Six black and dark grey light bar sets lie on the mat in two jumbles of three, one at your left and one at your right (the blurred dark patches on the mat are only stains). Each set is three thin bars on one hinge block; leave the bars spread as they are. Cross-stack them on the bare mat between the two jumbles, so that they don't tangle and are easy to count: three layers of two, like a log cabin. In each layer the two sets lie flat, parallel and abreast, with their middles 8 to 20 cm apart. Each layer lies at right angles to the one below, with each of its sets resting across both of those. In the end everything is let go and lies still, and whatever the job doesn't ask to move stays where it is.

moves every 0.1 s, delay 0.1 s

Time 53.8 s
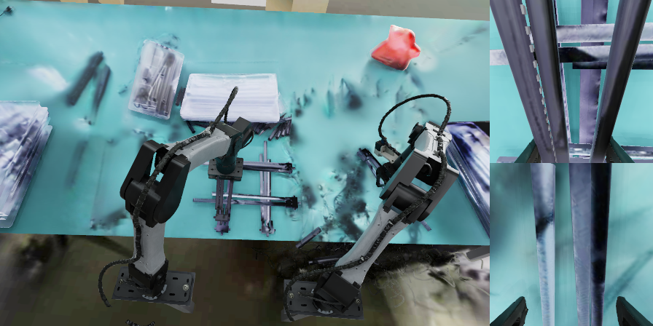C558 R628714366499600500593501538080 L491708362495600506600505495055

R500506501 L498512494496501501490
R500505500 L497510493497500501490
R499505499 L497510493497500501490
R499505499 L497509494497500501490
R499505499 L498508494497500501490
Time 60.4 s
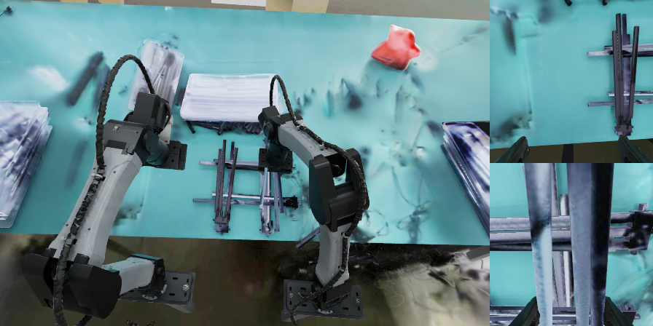C558 R529704367499600501600502493056 L455663352502592540600501493077

R496494506504501502490
R497494504503500501490
R498495502
R499495501
R500495501
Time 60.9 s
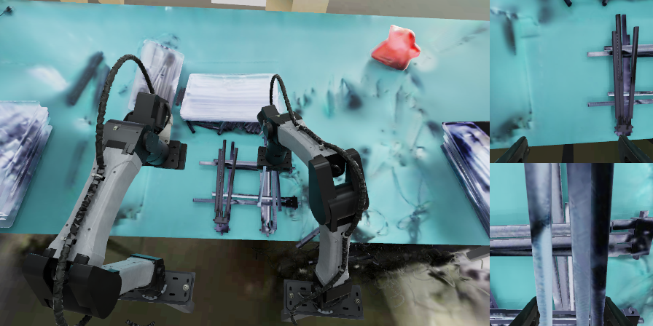C558 R528704368498600504600503492056 L455662352502592540600501493077

R500496500
R500496500
R501497500
R501497500
R500497500
R500497499
R501499499
hold
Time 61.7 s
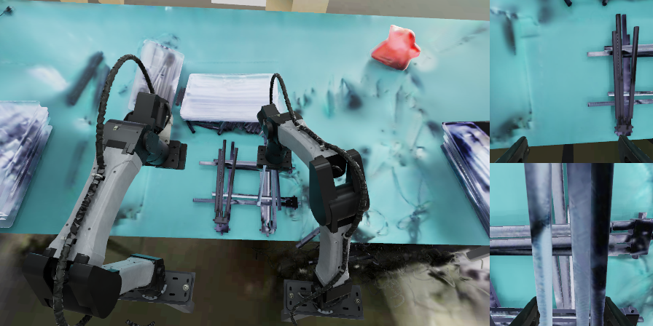C558 R528703368497600505600503492056 L455663352502592540600501493077

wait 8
R501509499
R501514499498500500490
R501518499497500500490
R500520499497500500490
R500522499497500500490
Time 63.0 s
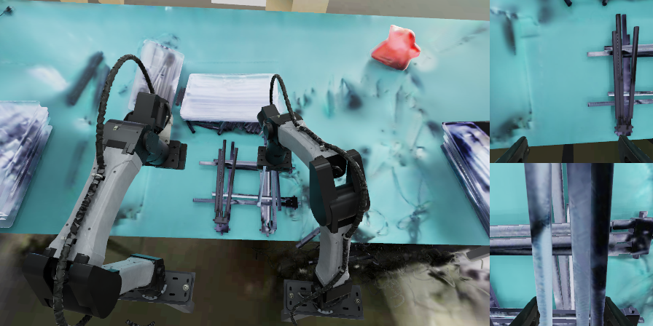C558 R528703368497600505600503492056 L455663352502592540600501493077

R501524498496499499490
R501525499496499499490
R501525499496499499490
R501525498495499499490
R502524498495499498490
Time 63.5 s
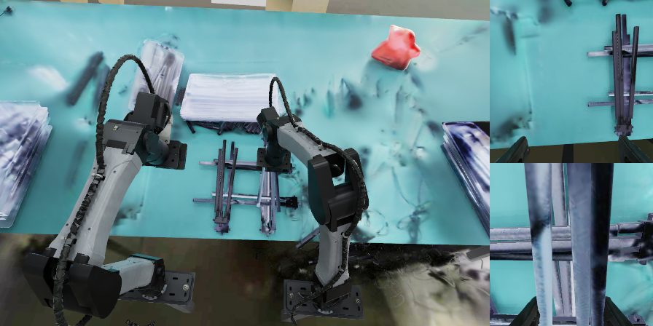C558 R527706368497600504600504492056 L455663352502592540600501493077

R502522499496499498490
R502519499496500499490
R501516499497500499490
R502516499497499499490
R502516499497500499490
R502516499497500499490
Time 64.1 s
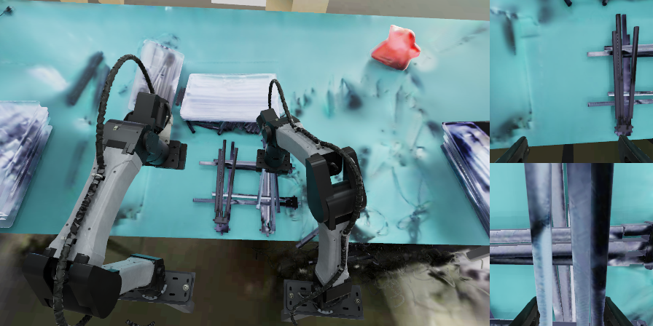C558 R527708368497600503600504492056 L455663352502592540600501493077

R502514498497500499490
R502509498
R502503499
R501502500
R501502500
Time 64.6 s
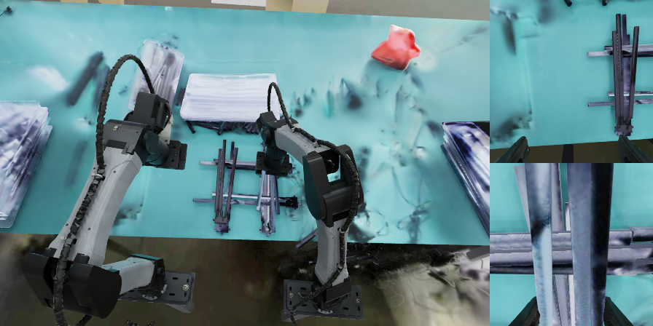C558 R527711368497600501600503492056 L455663352502592540600501493077

R501502500
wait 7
R500501499500500500524
R500501499500500500524
R500501499500500500522
R499497500
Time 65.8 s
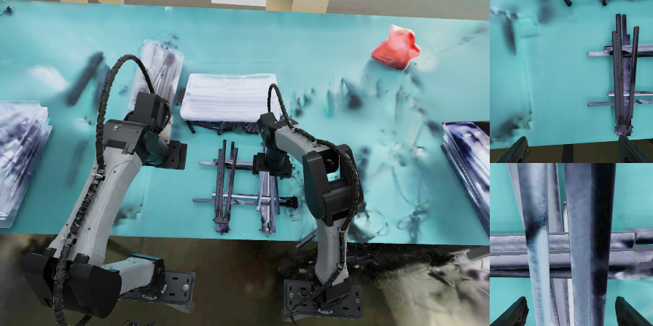C558 R528713368497600500600503492078 L455663352502592540600501493077

R499494501
R499494501
R499489501
R499484501502500501500
R499472501504500502500
R499459502506500502500
R503448500509500502500
R506443499511500502500
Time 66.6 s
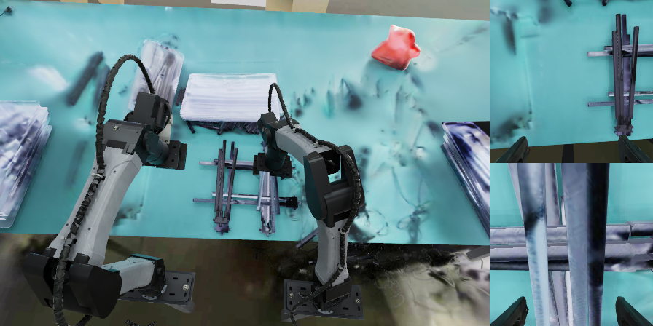C558 R528710367497600501600503492079 L455663352502592540600501493077

R513445494511500501500
R519452490509500499500
R525460484508500497500
R528464482507500496500
R529466481507500496500
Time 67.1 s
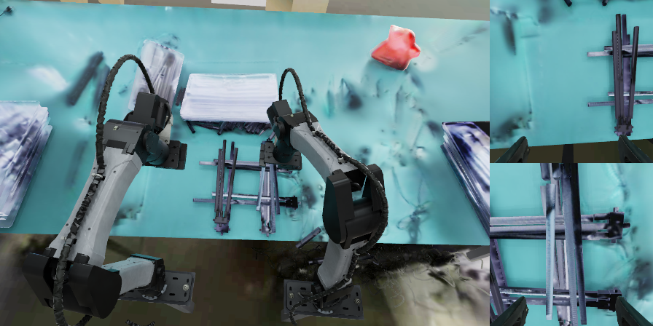C558 R532692365494599514600507493079 L455663352502592540600501493077

R530465482508500496500
R531466482508500497500
R531467481508500496500
R531468481508500496500
R530469481507499496500
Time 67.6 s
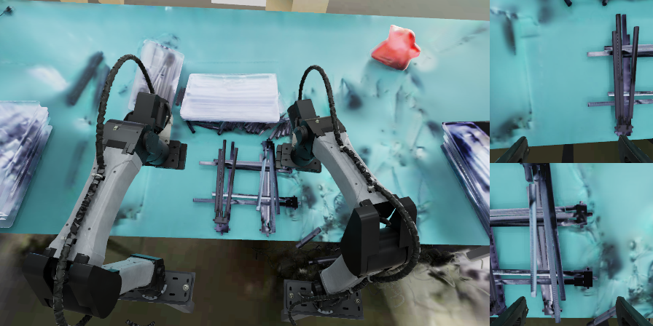C558 R542679358496597524600506492079 L455663352502592540600501493077

R531470480507499496500
R531471480508499496500
R530472480508499496500
R528472480509499496500
R524475483508499496500
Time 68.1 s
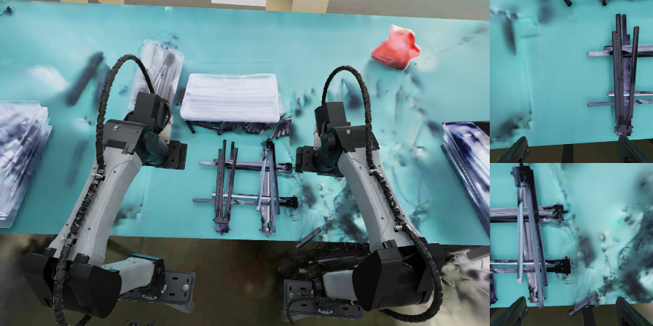C558 R553668351499594533600504492079 L455663352502592540600501493077

R520480485507499496500
R514486489505499497500
R511490492503499497500
R506494495502499498500
R504495496
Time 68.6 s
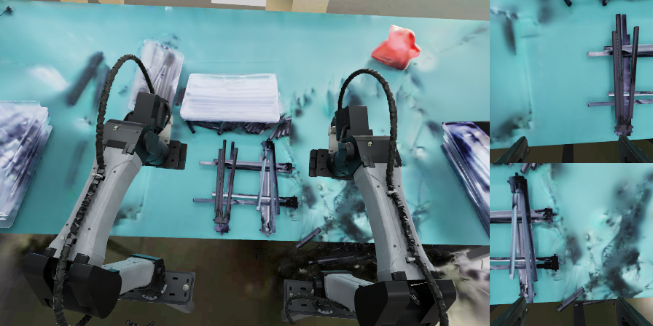C558 R559662347502592539600502492079 L455663352502592540600501493077

R502495497
R502495498
R502495498
R502495498
R502495498
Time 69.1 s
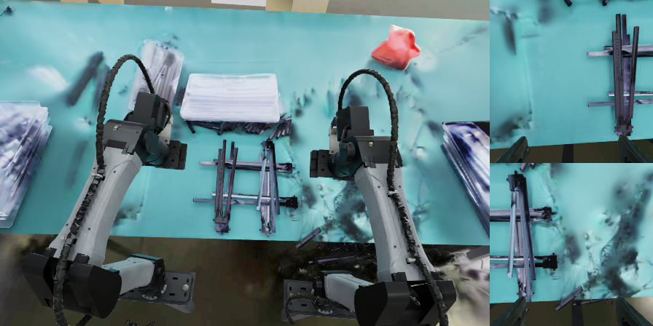C558 R560662347502592539600501493079 L455663352502592540600501493077

R501497499
hold
hold
hold
hold
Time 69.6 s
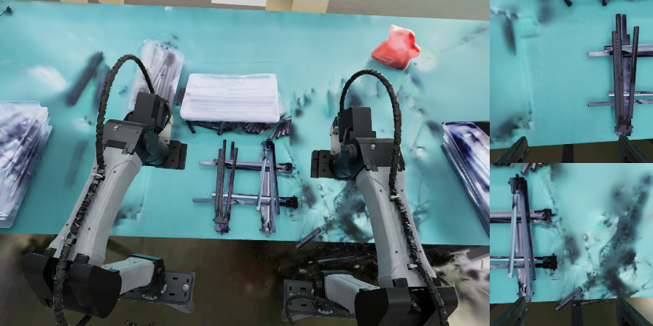C558 R560661346502591541600501493079 L455663352502592540600501493077

hold
hold
hold
hold
hold
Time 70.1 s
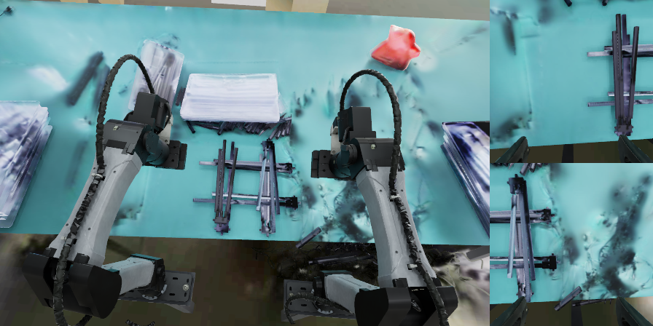C558 R560661346503591541600500493079 L455663352502592540600501493077

hold
hold
hold
hold
hold
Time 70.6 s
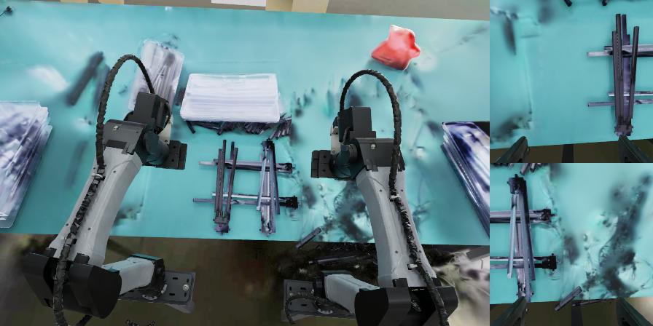C558 R560661346503591541600500493079 L455663352502592540600501493077

done
